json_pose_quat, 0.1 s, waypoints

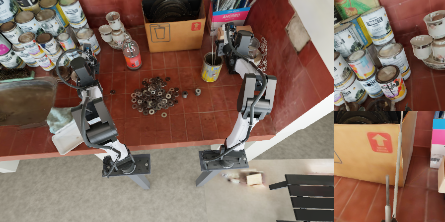R 554 -247 221, 89 31 -33, 30 -95 -8, 3. L 469 398 251, 96 24 -14, 18 -92 -36, 34. Camera -198 44 902, 47 -1 -88, -5 -100 -2
{"right": {"position": [0.554, -0.247, 0.221], "rotation": [0.121, -0.809, -0.102, -0.565], "gripper": 0.003}, "left": {"position": [0.469, 0.398, 0.251], "rotation": [0.197, -0.754, 0.047, -0.625], "gripper": 0.034}}

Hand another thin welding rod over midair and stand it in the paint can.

{"right": {"position": [0.556, -0.242, 0.206], "rotation": [0.128, -0.817, -0.102, -0.553], "gripper": 0.000}, "left": {"position": [0.476, 0.392, 0.268], "rotation": [0.200, -0.744, 0.051, -0.636]}}
